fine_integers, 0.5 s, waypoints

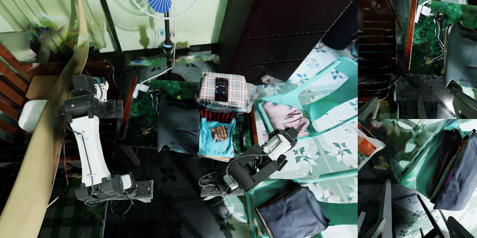R 92 -450 668, -19 -22 -96, -71 -64 29, 79. L 274 264 904, 47 -2 -88, 0 -100 2, 95. Camera -120 2 1573, 46 -2 -89, -3 -100 1
9235,-44985,66847,26146,-11552,-1275,7918,27409,26427,90365,30261,147,7602,9460

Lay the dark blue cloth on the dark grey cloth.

-1932,-53019,61658,23374,-13765,-3018,9408,27407,26426,90364,30261,143,7600,9460
